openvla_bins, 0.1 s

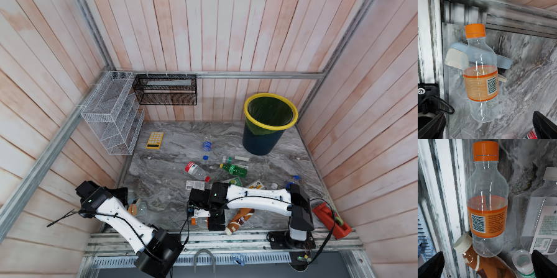R 28 338 739, -1 63 77, -5 -77 63, 89. L -364 292 713, -13 42 90, -14 -90 40, 91. Camera 895, 1 -62 -78

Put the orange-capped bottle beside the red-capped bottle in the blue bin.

128 128 128 128 127 128 254 128 127 128 128 128 130 255
